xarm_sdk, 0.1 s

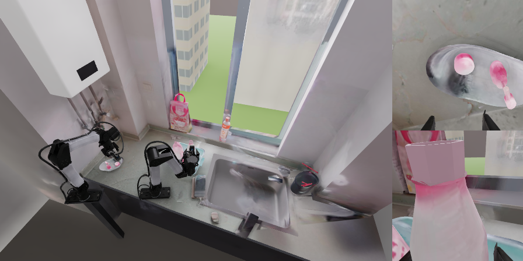R 247 -482 153, 100 -7 -7, -8 -100 -6, 67. L 256 81 125, 11 5 -99, -69 72 -4, 40. Camera -594 -474 1165, 72 -4 -70, -5 -100 0
right.set_servo_cartesian([247.4, -482.4, 152.7, -137.1, -84.5, -47.1])
right.set_gripper_position(622)
left.set_servo_cartesian([255.9, 81.3, 125.3, -177.5, 6.5, -136.1])
left.set_gripper_position(371)

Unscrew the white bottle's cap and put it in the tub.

right.set_servo_cartesian([247.4, -483.4, 156.5, -141.6, -85.6, -42.6])
right.set_gripper_position(671)
left.set_servo_cartesian([255.9, 81.3, 125.4, -177.5, 6.5, -136.1])
left.set_gripper_position(365)
